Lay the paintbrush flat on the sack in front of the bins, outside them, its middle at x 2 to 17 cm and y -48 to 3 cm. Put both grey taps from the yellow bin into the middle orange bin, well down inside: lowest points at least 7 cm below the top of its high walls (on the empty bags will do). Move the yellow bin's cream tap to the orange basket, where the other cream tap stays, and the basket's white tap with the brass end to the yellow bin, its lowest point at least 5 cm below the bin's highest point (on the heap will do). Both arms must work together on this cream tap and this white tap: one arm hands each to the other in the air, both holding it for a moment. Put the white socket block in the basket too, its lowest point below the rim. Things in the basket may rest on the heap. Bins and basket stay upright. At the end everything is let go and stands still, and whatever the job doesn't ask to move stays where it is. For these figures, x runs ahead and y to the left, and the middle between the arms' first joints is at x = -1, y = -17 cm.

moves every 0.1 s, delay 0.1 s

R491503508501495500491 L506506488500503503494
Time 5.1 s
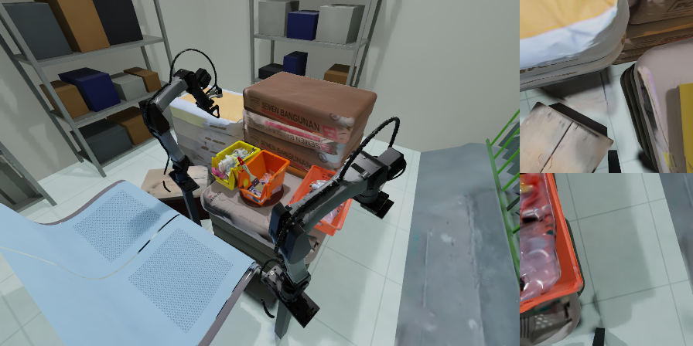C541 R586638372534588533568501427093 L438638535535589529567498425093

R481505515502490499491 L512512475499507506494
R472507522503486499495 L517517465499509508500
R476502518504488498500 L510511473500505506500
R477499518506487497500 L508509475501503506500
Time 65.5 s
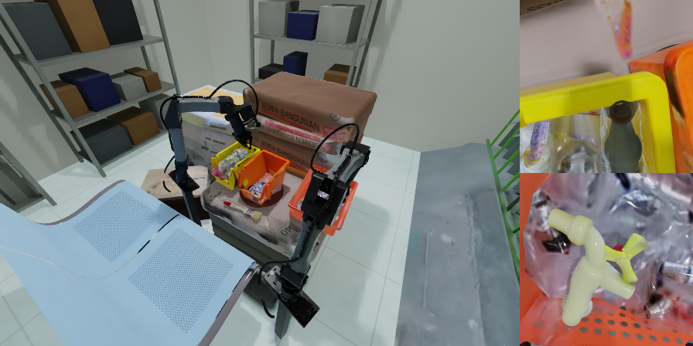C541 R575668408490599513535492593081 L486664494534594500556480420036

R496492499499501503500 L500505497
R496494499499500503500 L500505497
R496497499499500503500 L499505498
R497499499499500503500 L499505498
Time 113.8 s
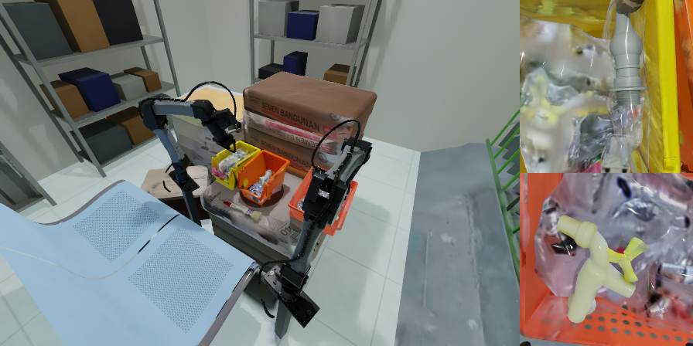C541 R574665408487598512536494593081 L466659480540590516565485425047

L512527497498501498500
L515527496498501497500
L515515496497501496500
L516513497497501496500
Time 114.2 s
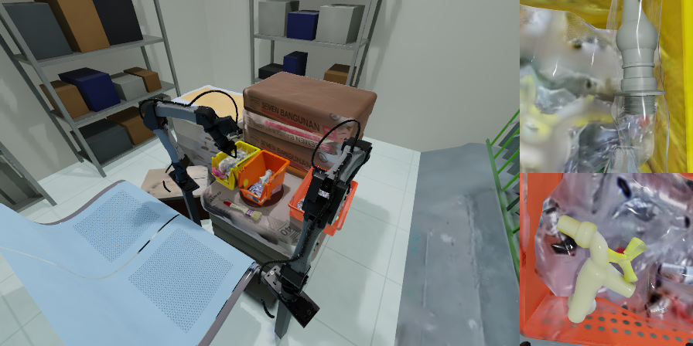C541 R574665408487598512536494593081 L467668480538591516565486425047

L515514498498501497500
L511515498
L509515498
L509512498
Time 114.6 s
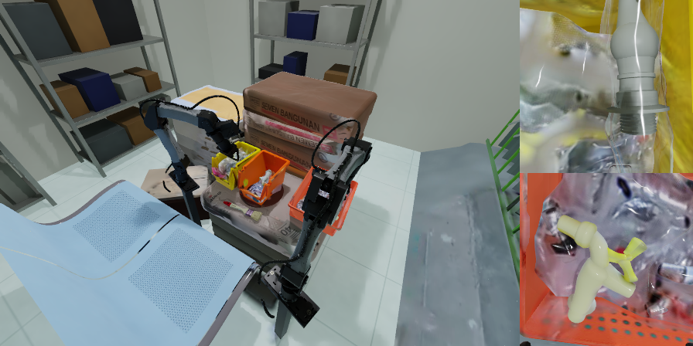C541 R574665408487598512536494593081 L470672480540590516565485426047

L509512499
L508510498
L509508499
L510508498
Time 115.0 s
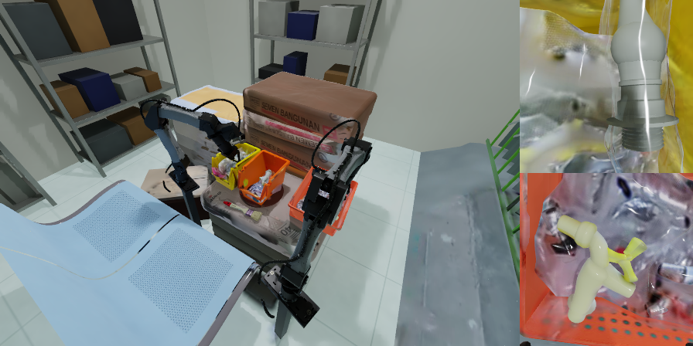C541 R574665408487598512536494593081 L471675480541590516565484426047

L509507499
L509507499
L510507499
L509506498
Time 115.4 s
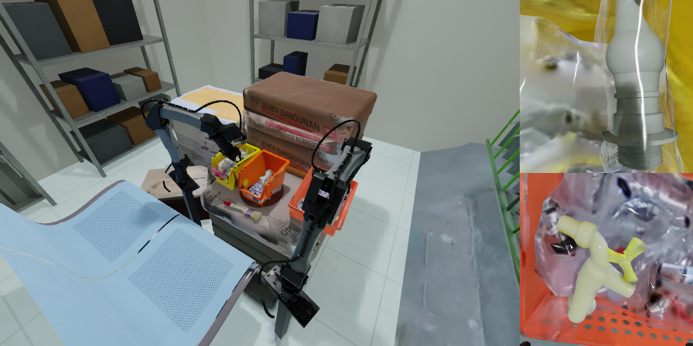C541 R574665408487598512536494593081 L472676481541590516565484426047

L507504498
L505502498
L504502498
L504502498
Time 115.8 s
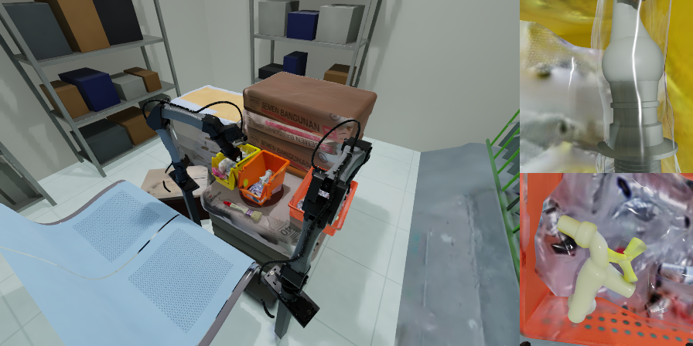C541 R574665408487598512536494593081 L473677481541590516565484426047

L504502497
L504502497
L504502498
L504502498
L504502498
L503502497
L503502497
L503502498
L503502498
L503502498
L502502498
L502501498
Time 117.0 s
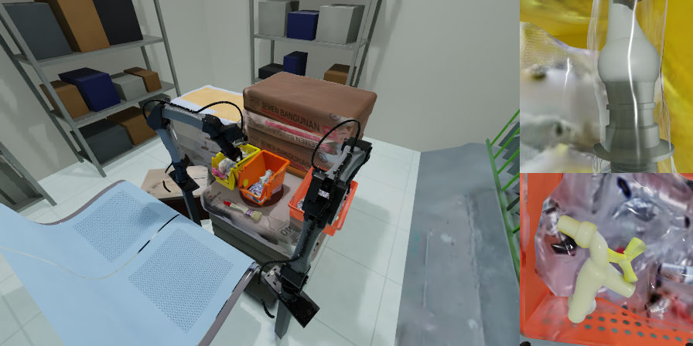C541 R574665408487598512536494593081 L474677481541590515565483425047

L502501499
L502500499
hold
hold
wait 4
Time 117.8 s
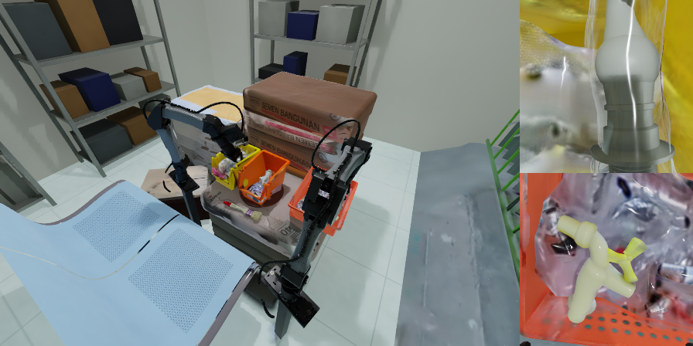C541 R574665408487598512536494593081 L474678480541590515564483425047

L502499500
L501498500
L503499502
L505499504
L505498506501500500500
L504497506502499501500
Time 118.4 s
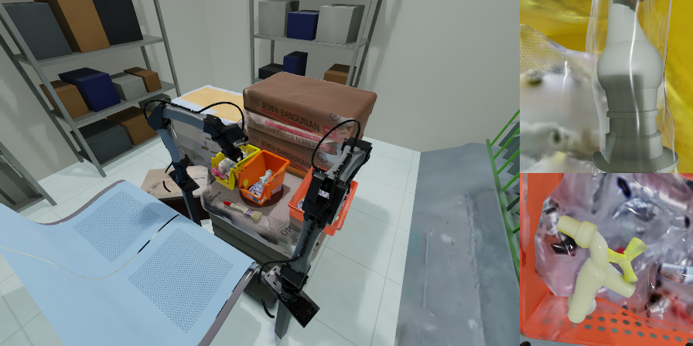C541 R574665408487598512536494593081 L474679481540590514564483425047

L502495508503498502500
L500494510505497504500
L502494512505497503500
L505495514505497502500
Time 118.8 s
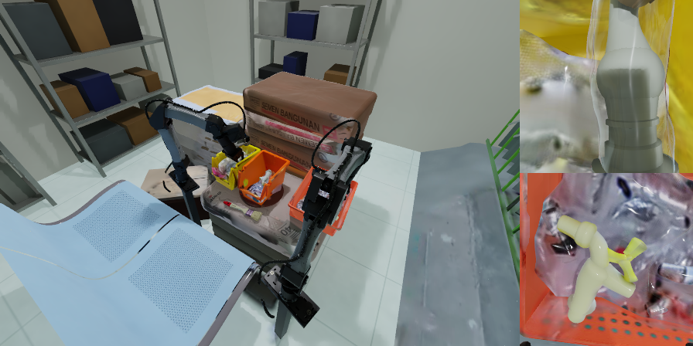C541 R574665408487598512536494593081 L475679482537592515564486425047

L507495515504497500500
L509495516504496499500
L509495516505496498500
L510495517505496498500
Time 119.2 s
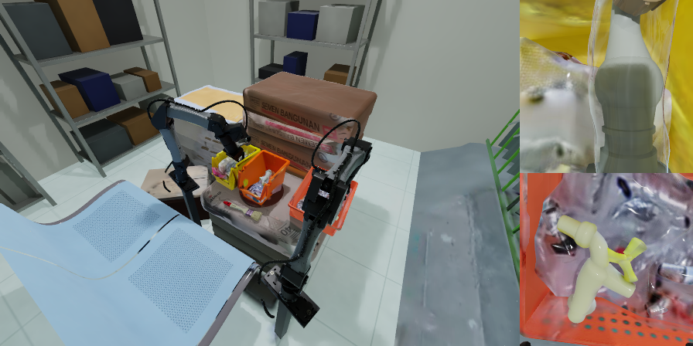C541 R574665408487598512536494593081 L475678482534593514564488424047

L512495519505496497500
L513495520505495497500
L512495519506495496500
L511495518506495496500
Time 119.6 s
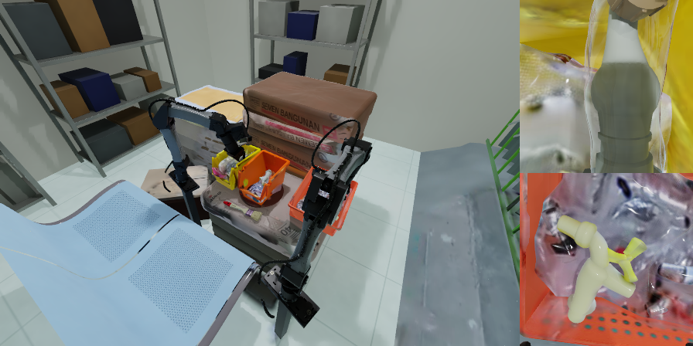C541 R574665408487598512536494593081 L476679483533593513564488424047

L510495517507495496500
L510495517506494496500
L510495517506494496500
L510495517506494496500
L510495517506494496500
L510495517506494496500
L510495517506494496500
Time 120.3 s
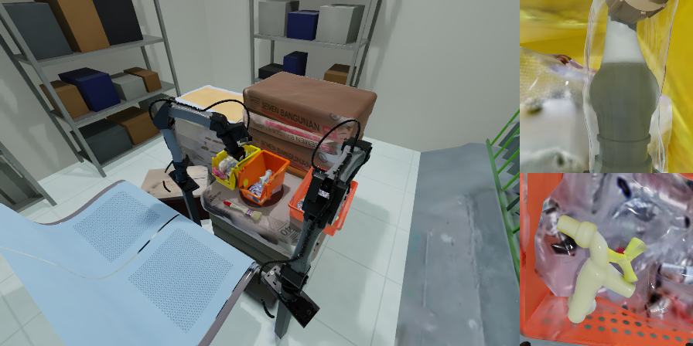C541 R574665408487598512536494593081 L477679483533594512563488424047

L509495516506495496500
L507494515506495496500
L506494514506495496500
L501496504503498498500
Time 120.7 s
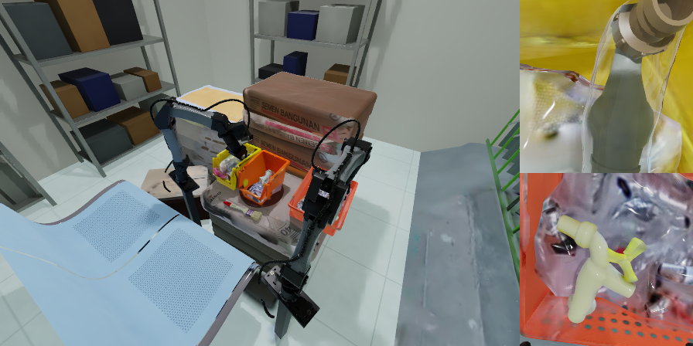C541 R574665408487598512536494593081 L479678488535592518566489426047

L499497496
L497499493
L496499492
L496499492
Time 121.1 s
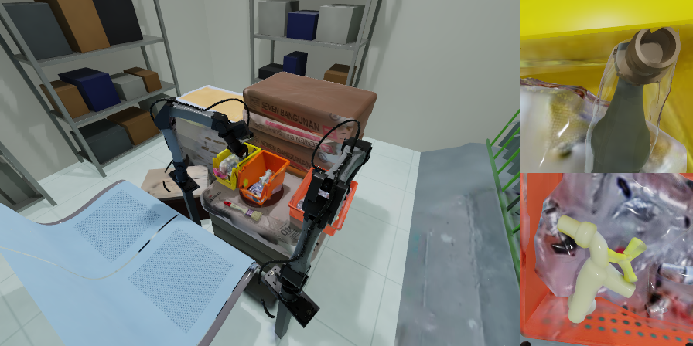C541 R574665408487598512536494593081 L480677490537590521568490427047

L496500492
L496500492498502502500
L496500491498502502500
L495500491498502502500
L495500492498502502500
L495499492498502502500
L495500492498502502460
L495500492498502501460
L493501493499502502473
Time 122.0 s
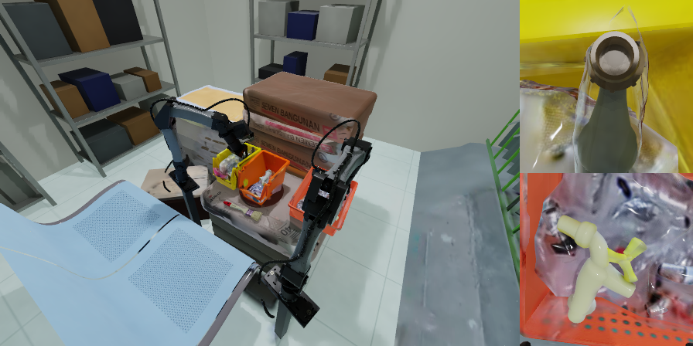C541 R574665408487598512536494593081 L481677489538590521567489427028

L493501493499501503473
L492501493499501503473
L493501493499501503490
L493501493499502503490
L493501493499502503490
L493501493499502503490
L493501493499502503490
L493501493499502502490
L493501494
L493501495
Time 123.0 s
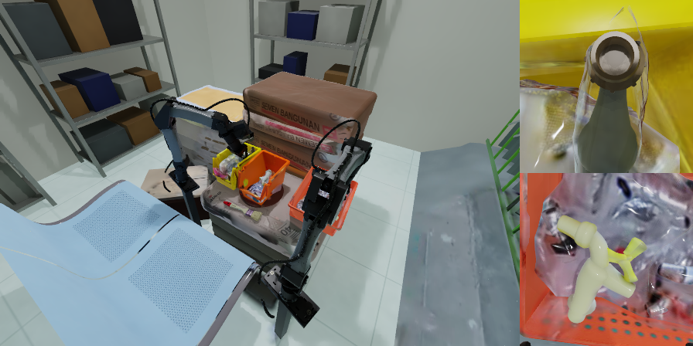C541 R574665408487598512536494593081 L481677489537590521568489427028

L493501495
L493501495
L493501495
L494501495
L494501496
L494501496
L494501496
L494501496
L494501496
L493493495
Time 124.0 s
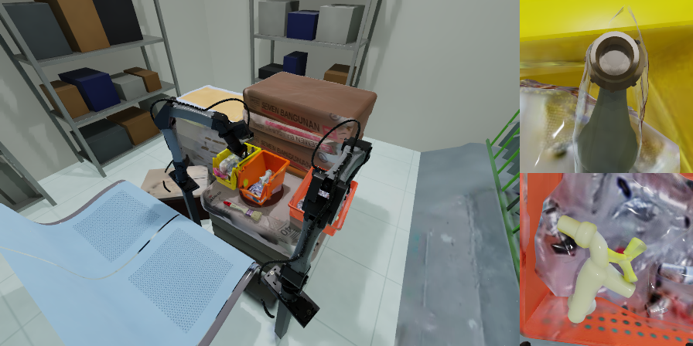C541 R574665408487598512536494593081 L480677489537590522567490427028

L494484495
L494473495
L496464497
L497454498
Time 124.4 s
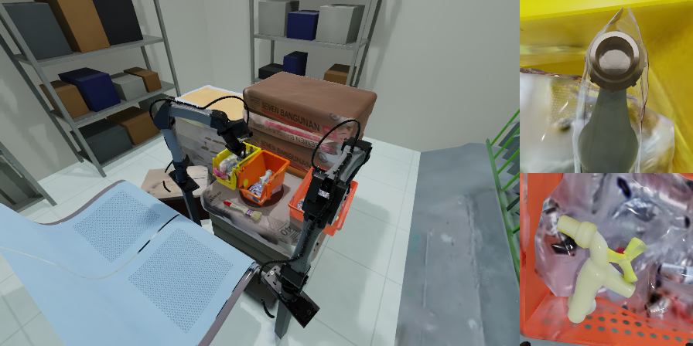C541 R574665408487598512536494593081 L478672488535592520567491426028

L497448498
L496446497
L494447498
L494468499
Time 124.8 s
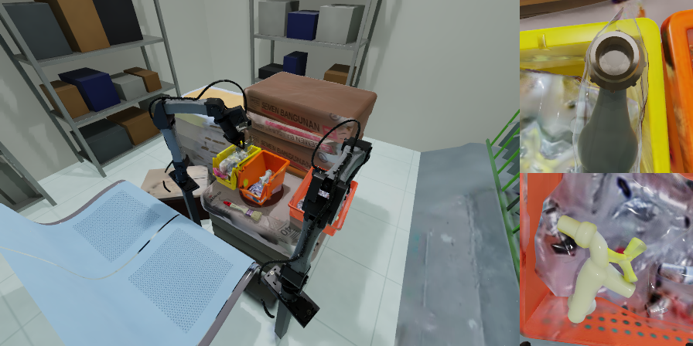C541 R574665408487598512536494593081 L478656487538590520566488426028

L496489500500499504490
L498506501500499505490
L503506501500499503490
L506502501
